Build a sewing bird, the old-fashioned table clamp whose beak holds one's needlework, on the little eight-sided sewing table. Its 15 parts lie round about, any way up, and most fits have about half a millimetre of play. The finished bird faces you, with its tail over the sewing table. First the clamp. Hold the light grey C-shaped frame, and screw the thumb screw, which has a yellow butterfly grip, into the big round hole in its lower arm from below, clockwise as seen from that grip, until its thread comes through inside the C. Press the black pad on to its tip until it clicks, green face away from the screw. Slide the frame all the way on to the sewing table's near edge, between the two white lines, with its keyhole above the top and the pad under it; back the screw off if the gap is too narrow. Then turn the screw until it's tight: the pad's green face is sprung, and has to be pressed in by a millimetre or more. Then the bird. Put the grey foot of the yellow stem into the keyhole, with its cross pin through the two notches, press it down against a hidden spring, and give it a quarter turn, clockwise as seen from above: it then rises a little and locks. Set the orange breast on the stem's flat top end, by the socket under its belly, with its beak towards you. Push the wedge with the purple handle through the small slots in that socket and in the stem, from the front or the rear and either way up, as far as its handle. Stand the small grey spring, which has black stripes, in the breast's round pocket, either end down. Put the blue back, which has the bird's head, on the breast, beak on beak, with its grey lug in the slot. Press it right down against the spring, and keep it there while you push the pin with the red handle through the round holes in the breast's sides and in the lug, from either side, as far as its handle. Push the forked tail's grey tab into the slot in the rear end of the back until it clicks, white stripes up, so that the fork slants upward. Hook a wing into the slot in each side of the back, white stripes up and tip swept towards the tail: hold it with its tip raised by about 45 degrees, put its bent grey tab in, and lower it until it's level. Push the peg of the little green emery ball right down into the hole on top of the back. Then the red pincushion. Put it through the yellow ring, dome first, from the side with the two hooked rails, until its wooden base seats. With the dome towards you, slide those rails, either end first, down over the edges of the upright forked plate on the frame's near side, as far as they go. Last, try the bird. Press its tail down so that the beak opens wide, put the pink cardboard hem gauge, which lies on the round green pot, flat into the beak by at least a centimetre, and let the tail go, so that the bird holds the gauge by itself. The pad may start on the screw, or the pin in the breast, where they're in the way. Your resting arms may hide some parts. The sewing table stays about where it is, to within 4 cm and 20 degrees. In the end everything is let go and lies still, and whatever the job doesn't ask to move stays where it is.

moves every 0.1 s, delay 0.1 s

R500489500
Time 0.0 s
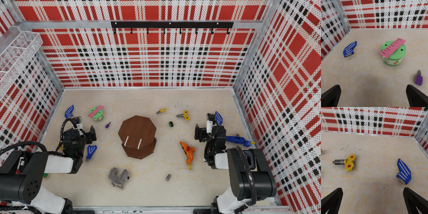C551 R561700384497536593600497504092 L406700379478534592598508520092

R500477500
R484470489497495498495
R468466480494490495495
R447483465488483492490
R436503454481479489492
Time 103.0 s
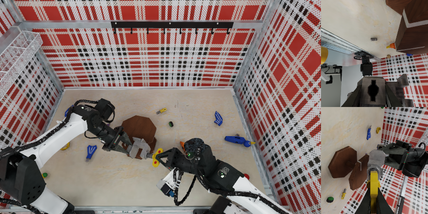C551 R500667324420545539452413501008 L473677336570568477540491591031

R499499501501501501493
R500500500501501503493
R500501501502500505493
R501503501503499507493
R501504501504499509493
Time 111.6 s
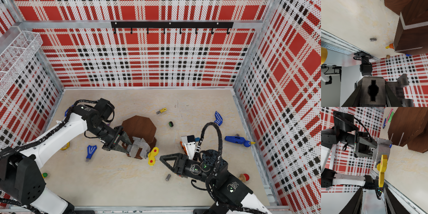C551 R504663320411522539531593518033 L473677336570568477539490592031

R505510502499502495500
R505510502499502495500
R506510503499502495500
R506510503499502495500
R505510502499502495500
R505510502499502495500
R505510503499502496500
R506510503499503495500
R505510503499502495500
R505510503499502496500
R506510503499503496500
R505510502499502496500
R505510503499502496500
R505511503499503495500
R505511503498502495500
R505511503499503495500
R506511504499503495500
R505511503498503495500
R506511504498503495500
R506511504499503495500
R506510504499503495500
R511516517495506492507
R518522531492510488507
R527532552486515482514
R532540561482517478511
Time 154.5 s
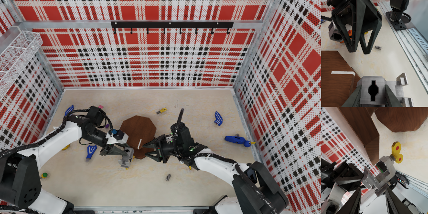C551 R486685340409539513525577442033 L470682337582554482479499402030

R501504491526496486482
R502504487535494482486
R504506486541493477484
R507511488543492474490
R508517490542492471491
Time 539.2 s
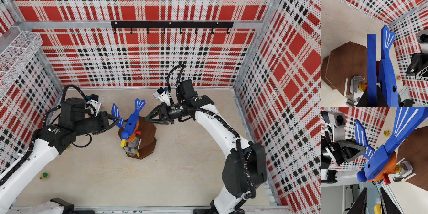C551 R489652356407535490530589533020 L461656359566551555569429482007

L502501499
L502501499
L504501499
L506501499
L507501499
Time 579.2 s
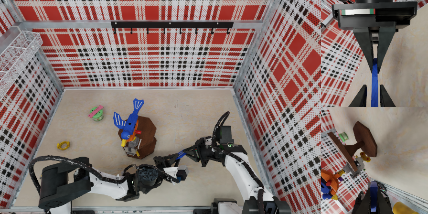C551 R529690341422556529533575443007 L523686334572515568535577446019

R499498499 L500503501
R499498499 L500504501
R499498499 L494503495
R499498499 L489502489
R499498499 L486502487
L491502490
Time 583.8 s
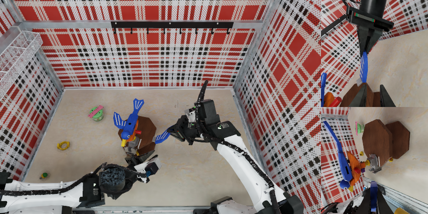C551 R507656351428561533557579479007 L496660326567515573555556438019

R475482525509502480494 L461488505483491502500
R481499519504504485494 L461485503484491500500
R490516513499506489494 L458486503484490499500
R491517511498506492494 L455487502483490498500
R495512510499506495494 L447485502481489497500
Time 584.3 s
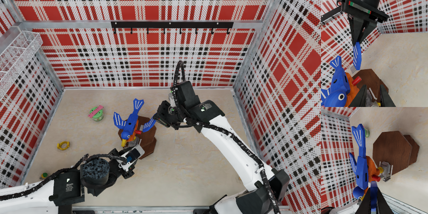C551 R496650357436568536569571487007 L482651326561524576565540436019

R498506509500505497494 L441483502479488496500
R501504509500505498494 L447486500480490496500
R501505509500505498494 L457493497482492498500
R501506508500504498494 L475506495486497502500
R500506508500504498494 L487511495490499504500
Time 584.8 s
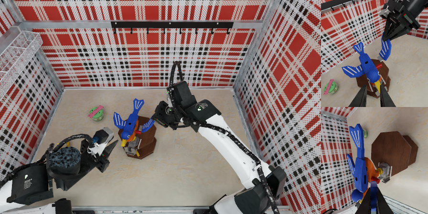C551 R496650357437569537570571487007 L463640328553530579578520441019

R500506508500504498494 L494511497494501505500
R500506508500504498494 L496506498496501504500
R500506508500504498494 L497502499498501503500
R500506507499504498494 L498500499
R500506507499504498494 L498499499
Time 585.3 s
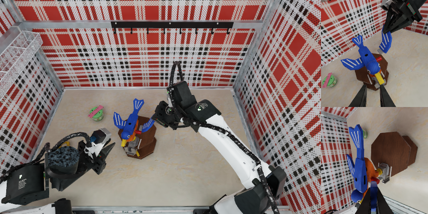C551 R496650357438569538570570486007 L463643327552535577577519439019

R500505506500503499494 L498499499
R500504505 L498499499
R500504504 L498499499
R500504504 L498499500
R500504504 L498499500
R500504504 L498498500
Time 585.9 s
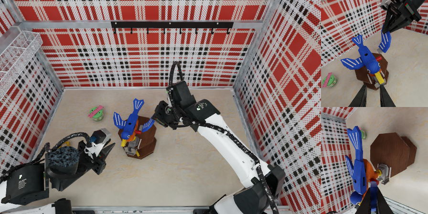C551 R496651358439569538570570485007 L463644327552536577577519439019

R500504504 L498498500
R500504504 L498497500
R499504504 L498497500
R499504504 L498497500
R499504503 L498497500
R499504503 L499497500
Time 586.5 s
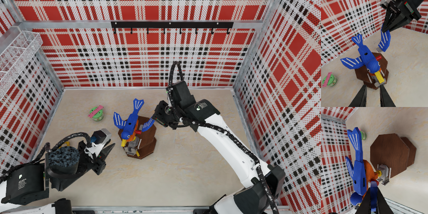C551 R496650358439569539570570485007 L462644327552537577577519439019

R499504503 L499497500
R499504503 L498497500
R499504503 L498497500
R499504503 L499497500
R499504502 L499497500
R499504502 L499497500
R500504501 L499497500
R500503500 L499497500
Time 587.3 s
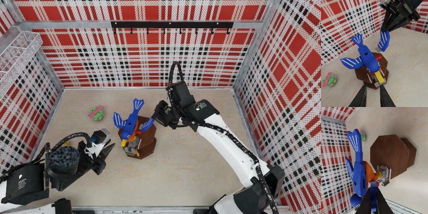C551 R496651359440569539570570485007 L462644327552537577577519439019

R500502500 L499497500
hold
hold
hold
hold
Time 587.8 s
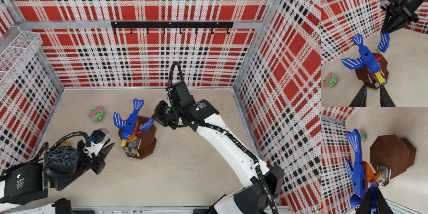C551 R496651359440569539570570485007 L462643327552537577577519439019

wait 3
R497501500
R494501500
R493501500
R492500501499500499494
R492497502
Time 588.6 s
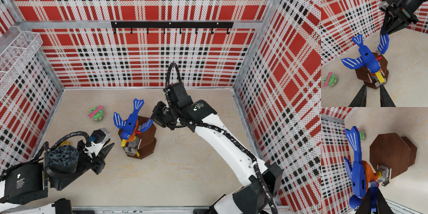C551 R494653358440571538571569484007 L462643327552537577576519439019

R493495502
R497492501
R500491500
R501491501
R501491500
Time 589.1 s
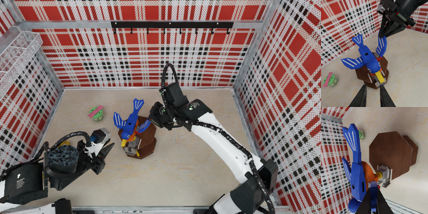C551 R492654359441572537571568483007 L462643327552537577576520439019

R500491500
R500491500
R500491500
R500491500
R500491500
R500493500
R501497499
R501499499
R502501498
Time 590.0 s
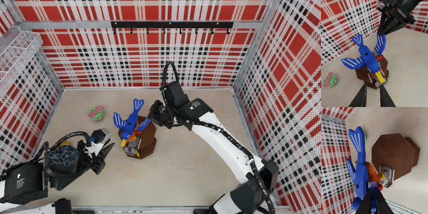C551 R492652359440570539571569484007 L462643327552537577576520439019

R501500499
hold
hold
hold
hold
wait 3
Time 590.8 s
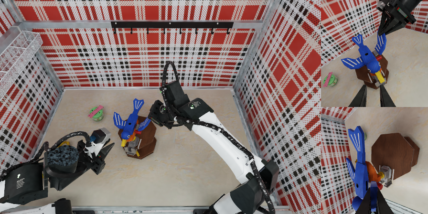C551 R492651359440570538571569484007 L462643327552537577576520439019

R499501500
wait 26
R499499500
R498499500
R498499501
R498499501
hold
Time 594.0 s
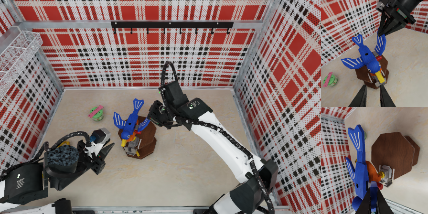C551 R491652359440571538571569484007 L462643327552537577576520439019

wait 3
R500500500
R498500500
R498500501
R497500501
R496500501
R494500501
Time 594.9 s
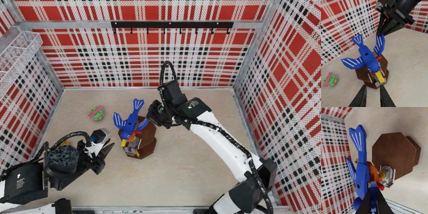C551 R490651359441571538571569484007 L462643327552537577576520439019

R492501502
R491501502
R490502502
R489503502
R494502502
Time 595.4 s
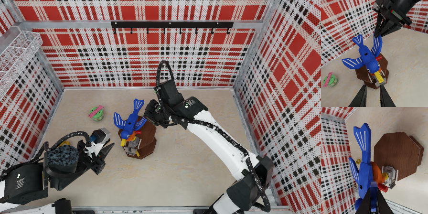C551 R487651360440571538571569484007 L462643327552537577576520439019

R498501501
hold
hold
R499502501
R499502501
hold
R499502501
R499502501
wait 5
R500500500
hold
hold
hold
R502501500501500505494
R504503499502500510494
R505505499502500515494
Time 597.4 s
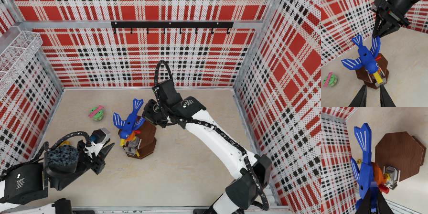C551 R487651360439568539569571485007 L462643327552537577576520439019

R505505499502500517494
R504505499502499518494
R503505498503499518494
R503505498504499518494
R503505499504499518494
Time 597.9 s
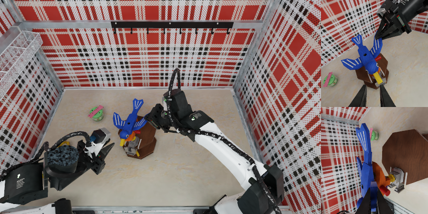C551 R488654360425552542551585487007 L462643327552537577576520439019

R503505499504499518494
R503505499504499518494
R502505498504499517494
R502505498504499517494
R503505499504500517494
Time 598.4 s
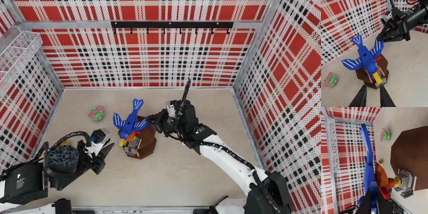C551 R489656359416532543531595491007 L462643327552537577576520439019

R504505499504500517494
R503505499505500517494
R503505499505500517494
R503503500504500513494
R503500500502500508494
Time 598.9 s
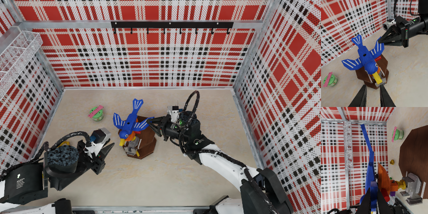C551 R489659359411511545510599496007 L462643327552537577576520439019

R503499499501500503494
R503498499
R503499499
R503498499
R503499499
R503498499
R502499499
R501500500500500500494
R501500500500500500540
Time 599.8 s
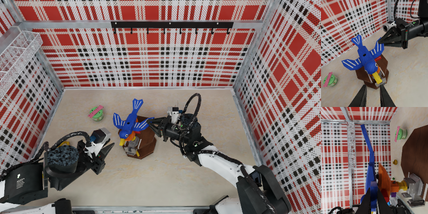C551 R489659360411510544509600496007 L462643327552537577576520439019

R501499500500500500540
R501499499501500500540
R501495498502500501523
R502495498502500501516
R502495498502500501505
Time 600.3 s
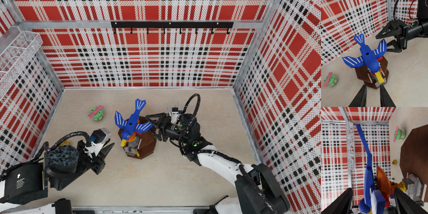C551 R489660360411510545509599495068 L462643327552537577576520439019

R502496498
R502497498
R502497497
R512496492
R521495488
R526495484
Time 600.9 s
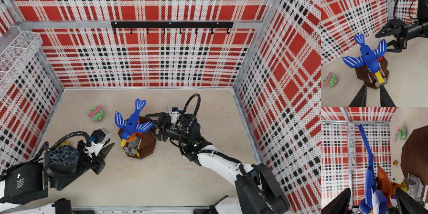C551 R490660360411509545508600495068 L462643327552537577576520439019

R522495486
R517498486
R515503486
R517505486
R516504486
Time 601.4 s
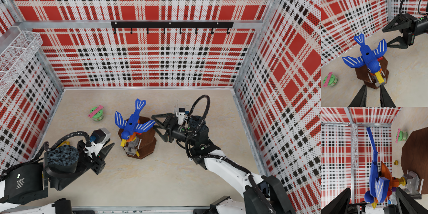C551 R497657357412507547507600497068 L462643327552537577576520439019

R514503487
R513504487
R513504487
R512504487
R510504489
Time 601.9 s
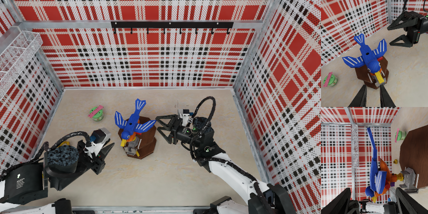C551 R500656355412507546506600496068 L462643327552537577576520439019

R507504490
R506505491
R505505492
R505504492
R505504492
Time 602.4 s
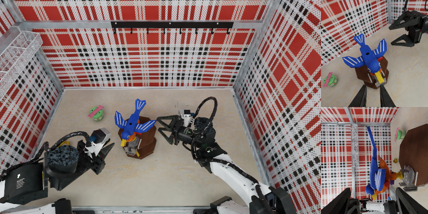C551 R501656355411508546507600496068 L462643327552537577576520439019

R505504492
R505504492
R505504492
R505504493
R505503494
R503502497
R502502497
R502502498
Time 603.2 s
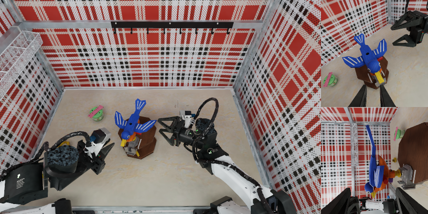C551 R502657353411508545507600496068 L462643327552537577576520439019

R502502498
R502502498
R501501498
R502501498
R501501498
R501501498
R501501498
R502501498
R502501498
R501501498
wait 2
L487509500496501504500
L475518501492501508500
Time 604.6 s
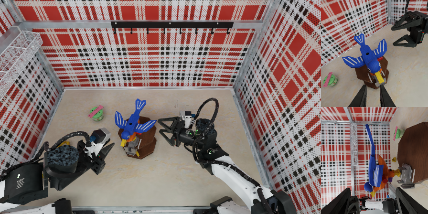C551 R502657353411509545508600496068 L462643327552538577577520439019

L459530499486503515508
L452537494482507519508
L451541489479510521509
L456544484477514521505
L460548480475518521508
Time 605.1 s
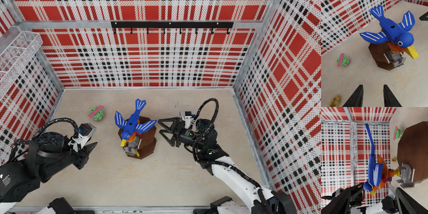C551 R502657353411509545508600496068 L439653332535559572578524442031

L461549480474519520506
L457551480472520521509
L454551480471521521506
L449550481471521521509
L447549482472521521507
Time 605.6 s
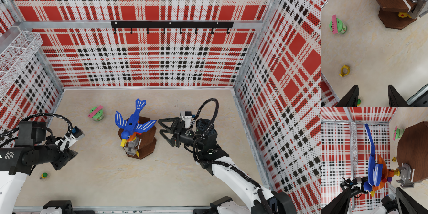C551 R502657353411509545508600496068 L415672331517589543568521430045

L445546483473520521505
L441546485473518523500
L437547485472515524500
L433549487471513525500
L436549488473512524500
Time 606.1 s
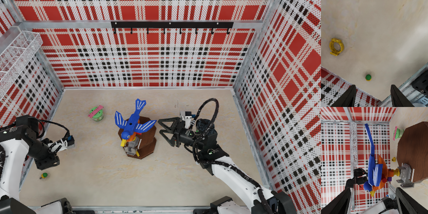C551 R502657353411509545508600496068 L390690329496600508552509415049

L439546489476510523500
L457539489483508516500
L473533490489506510500
L487525490494504504500
L495520491495503501500
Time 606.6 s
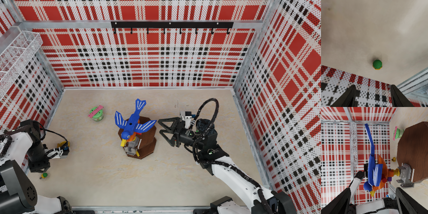C551 R502657353411509545508600496068 L373705329476597493544504410049

L499514491495502499500
L503511490495501498500
L505509489495501498500
L506508487494501497500
L507508487494501497500
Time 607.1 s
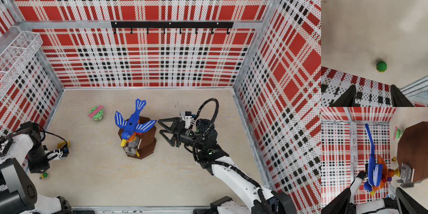C551 R502657353411509545508600496068 L372707329474596494543506410049

L507507487494501497500
L507507486494500497500
L507507486493500497500
L507507486493500497500
L508507486493500496500
